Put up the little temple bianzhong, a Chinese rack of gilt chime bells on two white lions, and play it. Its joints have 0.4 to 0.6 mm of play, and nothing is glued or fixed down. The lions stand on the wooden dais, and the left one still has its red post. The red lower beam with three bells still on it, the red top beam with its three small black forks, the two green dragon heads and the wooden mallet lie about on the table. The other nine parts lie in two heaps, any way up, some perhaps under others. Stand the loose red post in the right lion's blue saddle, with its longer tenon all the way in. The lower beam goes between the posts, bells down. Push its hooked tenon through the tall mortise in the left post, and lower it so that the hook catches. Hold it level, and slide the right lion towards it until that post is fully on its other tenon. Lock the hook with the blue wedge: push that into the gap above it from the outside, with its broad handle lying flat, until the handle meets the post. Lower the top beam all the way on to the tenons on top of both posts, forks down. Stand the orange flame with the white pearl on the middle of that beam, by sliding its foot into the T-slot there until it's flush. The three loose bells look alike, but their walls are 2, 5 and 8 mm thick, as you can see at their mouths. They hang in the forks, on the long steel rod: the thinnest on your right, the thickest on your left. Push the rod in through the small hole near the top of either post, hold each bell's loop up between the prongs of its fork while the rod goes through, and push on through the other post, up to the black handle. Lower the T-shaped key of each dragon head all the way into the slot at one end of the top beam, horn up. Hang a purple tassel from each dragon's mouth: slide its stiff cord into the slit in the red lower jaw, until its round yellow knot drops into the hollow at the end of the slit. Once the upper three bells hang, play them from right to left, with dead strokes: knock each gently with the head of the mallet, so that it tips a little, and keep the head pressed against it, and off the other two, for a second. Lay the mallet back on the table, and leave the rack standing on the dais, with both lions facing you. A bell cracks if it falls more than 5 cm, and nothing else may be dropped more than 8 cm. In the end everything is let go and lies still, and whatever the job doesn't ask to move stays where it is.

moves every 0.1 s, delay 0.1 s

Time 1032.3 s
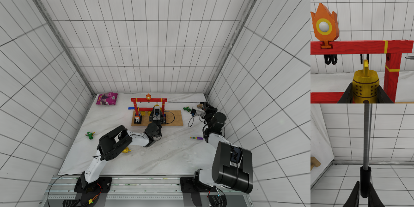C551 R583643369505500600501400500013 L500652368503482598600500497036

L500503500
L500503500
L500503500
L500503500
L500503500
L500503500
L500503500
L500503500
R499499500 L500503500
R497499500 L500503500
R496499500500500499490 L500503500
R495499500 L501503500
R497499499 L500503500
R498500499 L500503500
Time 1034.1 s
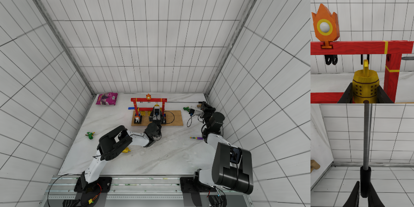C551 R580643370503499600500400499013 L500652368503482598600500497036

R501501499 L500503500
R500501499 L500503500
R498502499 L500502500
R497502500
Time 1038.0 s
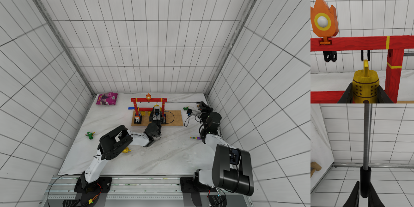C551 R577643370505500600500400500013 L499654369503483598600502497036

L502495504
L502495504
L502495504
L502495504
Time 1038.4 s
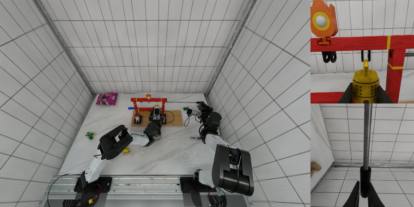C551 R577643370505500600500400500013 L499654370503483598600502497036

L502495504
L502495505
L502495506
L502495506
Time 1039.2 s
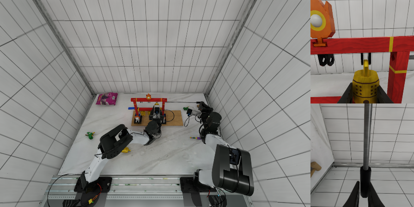C551 R577643370505500600500400500013 L499654372503483598600502497036

L501495506
L502495504
L502494503
L501495502
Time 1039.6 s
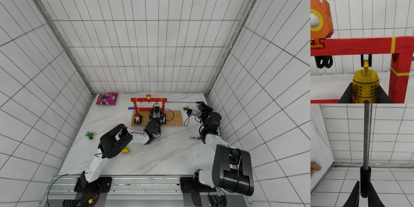C551 R577643370505500600500400500013 L499654373503483598600502497036

L501495502
L501495502
L501495502
L501495501
L501497501
hold
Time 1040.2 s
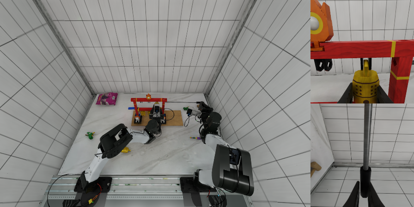C551 R577643370505500600500400500013 L500652373503482598600501497036

hold
hold
hold
R498500500500499500509 L500500500500501500509
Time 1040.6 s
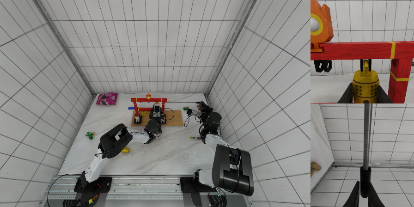C551 R577643370505500600500400500013 L500652373503482598600500497036

R495500501
R492500501
R490500501
R490500501
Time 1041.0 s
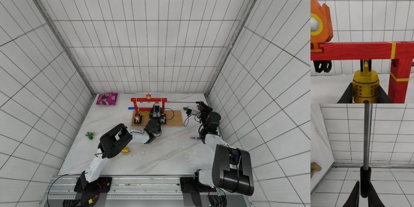C551 R575643370504500600500400500013 L500652374504482598600500496036

R490500500
R490499500
R490499500
R490499501
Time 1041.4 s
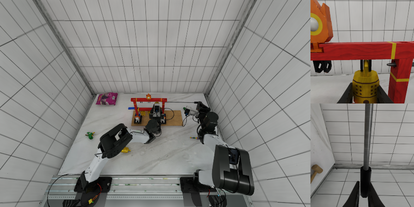C551 R572643370504500600500400500013 L500652374504482598600500496036

R490499501
R490499500
R490499500
R493498500
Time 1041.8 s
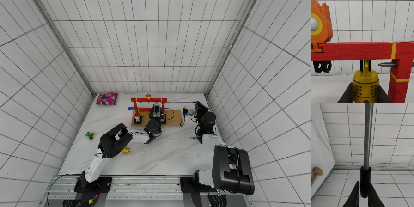C551 R569643371504500600500400500013 L500653374504482598600500496036

R496498500
R498498500
R498498500
R498498500
R498498500 L500498500
R498498500 L500498500
R499499500
hold
hold
L500498500
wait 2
L501498498
L502497497
L502497497
L501497498
L500497499
L500497499
L500497499
L500497499
L500497499
L500497499
L500497499
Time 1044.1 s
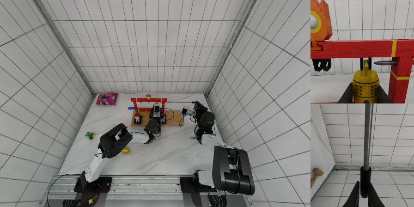C551 R569643371504500600500400500013 L500653374504483598600501496036

L500497499
L500497499
L500496500
L500496500
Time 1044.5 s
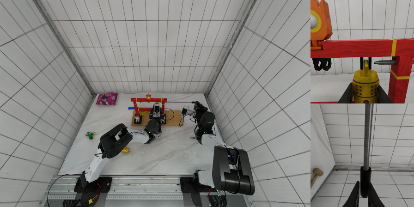C551 R569643371504500600500400500013 L500653373504483598600501497036

L500497500
L500497500
L500498500
L500498501
L500498501
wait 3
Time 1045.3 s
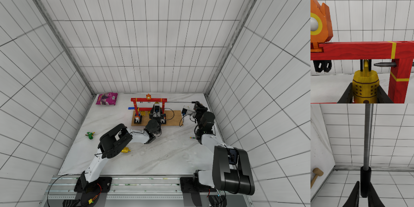C551 R568643371504500600500400500013 L500652373503483598600500497036

hold
R498499499 L500499500
R497499498 L500499499
R496499498 L500499499
R495499498
R494499498
R494500498
R494501498
R495501498
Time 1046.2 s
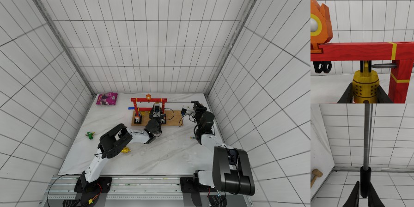C551 R567643371503500600499400500013 L500652373503483598600500497036

R495501498
R495502498
R495502498
R496502498
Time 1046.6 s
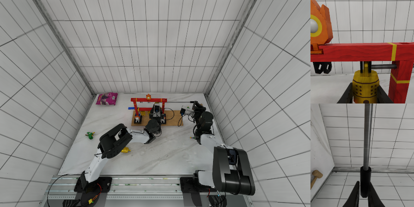C551 R566643371503500600499400500013 L500652373503482598600500497036

R496502498
R495502498
R494502498
R494502498
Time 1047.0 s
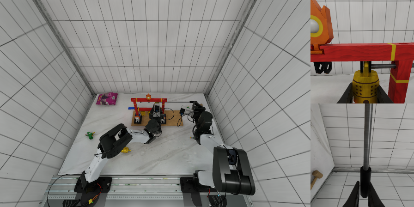C551 R565642371503499600499400499013 L500652373503482598600500497036

R495502498
R495502498
R495502498
R495502498
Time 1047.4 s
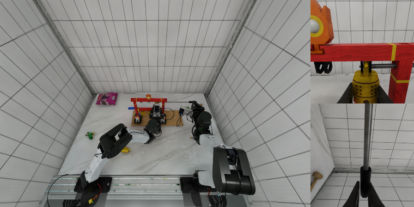C551 R563642371503499600499400499013 L500652373503482598600500497036

R497502497
R498502497
R499502497
R499503498
